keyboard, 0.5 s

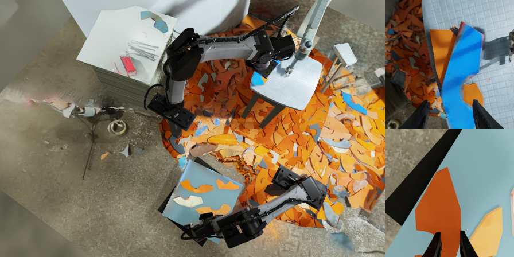R 51 1309 -122, -25 97 -4, -15 0 99, 24. L 270 848 500, 24 92 31, 78 1 -63, 55. Camera 1420, 0 96 28, 100 0 0

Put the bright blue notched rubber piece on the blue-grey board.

R> f9 x24 L> f15
